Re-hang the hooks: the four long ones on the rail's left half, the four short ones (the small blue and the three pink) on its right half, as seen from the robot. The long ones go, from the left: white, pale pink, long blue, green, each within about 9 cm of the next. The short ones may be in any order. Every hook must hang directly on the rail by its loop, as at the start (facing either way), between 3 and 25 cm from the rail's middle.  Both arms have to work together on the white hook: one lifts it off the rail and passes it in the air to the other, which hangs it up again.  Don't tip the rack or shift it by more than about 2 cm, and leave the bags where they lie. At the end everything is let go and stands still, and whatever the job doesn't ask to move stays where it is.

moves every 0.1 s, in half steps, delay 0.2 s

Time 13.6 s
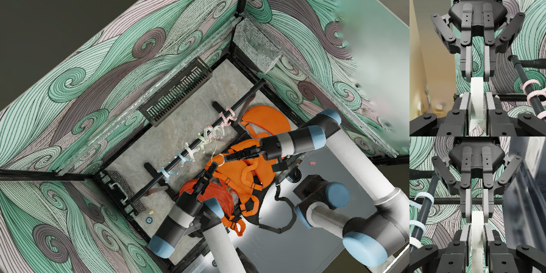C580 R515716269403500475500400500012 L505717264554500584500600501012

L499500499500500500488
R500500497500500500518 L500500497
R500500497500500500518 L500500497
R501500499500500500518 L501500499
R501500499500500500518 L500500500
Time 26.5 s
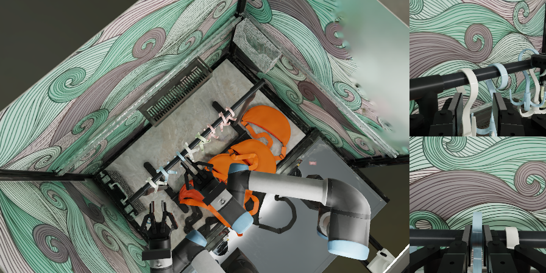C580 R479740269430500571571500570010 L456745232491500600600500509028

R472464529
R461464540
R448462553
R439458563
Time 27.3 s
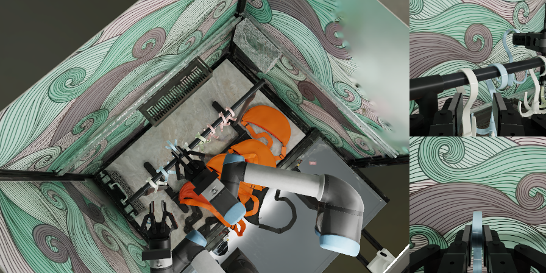C580 R470731279430500571571500570010 L456745232491500600600500509028

R565488597 L501500504500498500500
R598490612 L504500510500494500500
R625494627 L510500521500484500500
R645496638 L515502531500476500500
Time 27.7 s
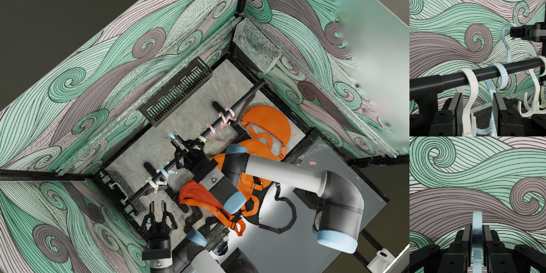C580 R474729290430500571571500570010 L456745233490500600600500510028

R655496645 L522502544499464499500
R660496648 L528504552499456499500
R660496645 L533504555499448499500
R659498644 L539504555499442499500
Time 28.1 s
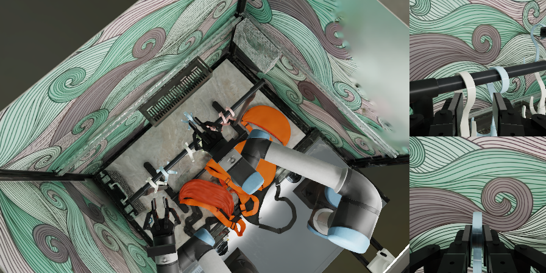C580 R491728307430500571571500570010 L458745237479499598598500521028

R646498631 L543504550500440500500
R636498621 L546504545500438500500
R617500597 L546504536500442500500
R604504576 L546504528499446499500
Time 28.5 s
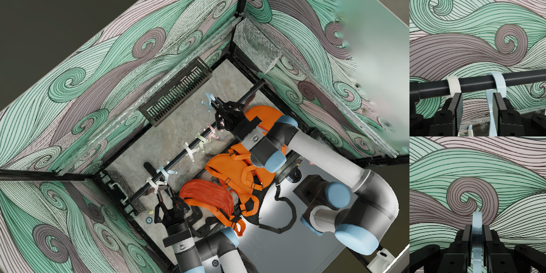C580 R509729324430500571571500570010 L463745244457499590590500543028

R590514540 L541504521499454499500
R578522512 L537504514497462500500
R562524491 L530504509497470500500
R548522480 L523504505497478500500
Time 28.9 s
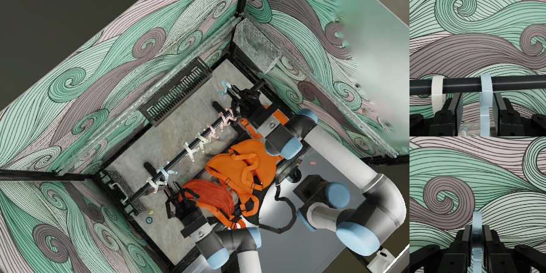C580 R522730332430500571571500570010 L468745248437499578578500563028

R532516481 L514504505500486500500
R518508487 L510504504500492500500
R510504493 L504504504
R504500496 L503502503
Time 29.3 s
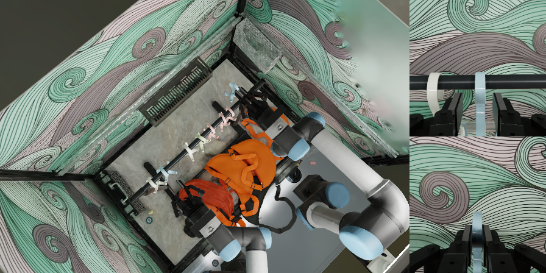C580 R527733331430500571571500570010 L470745248432500573573500568028

hold
hold
hold
hold
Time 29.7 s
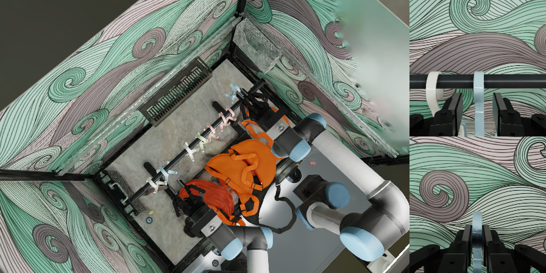C580 R527733330430500571571500570010 L471745248431500573573500569028

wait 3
R508502491 L490500510
R518506481 L482502519
R528510471 L469502532
R535516464 L460502542
R533520466 L460502542
R529524470 L461502540
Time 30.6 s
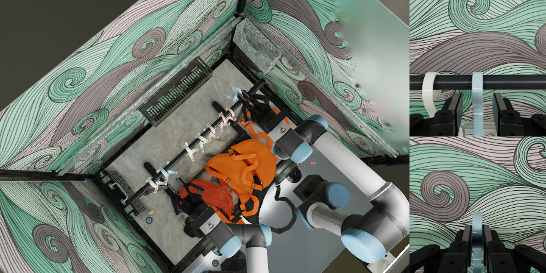C580 R530733328430500571571500570010 L469745251431500573573500569028

R524526476 L471502527
R520528480 L480502517
R518528481 L489502509
R517530483 L494500503
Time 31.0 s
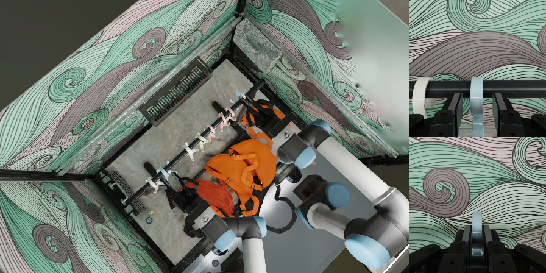C580 R533736324430500571571500570010 L464746256431500573573500569028

R513536487 L497500500500500500472
R508540491 L500500500500500500472
R503542497 L500500500500500500472
R500542500
